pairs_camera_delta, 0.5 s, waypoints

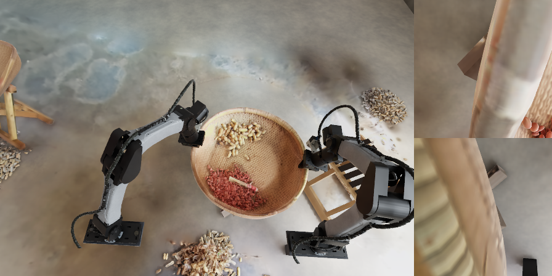R 406 122 944, -29 40 87, 93 35 15, 11. L -48 33 963, 17 44 88, 96 12 -25, 16. Camera 1202, 1 -51 -86

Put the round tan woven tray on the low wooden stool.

R: position x=-2 y=+3 z=-1 rotation rx=+0.4 ry=-0.6 rz=-2.3 grip=+38 | L: position x=-4 y=+6 z=+24 rotation rx=+0.8 ry=-2.5 rz=+1.5 grip=+39
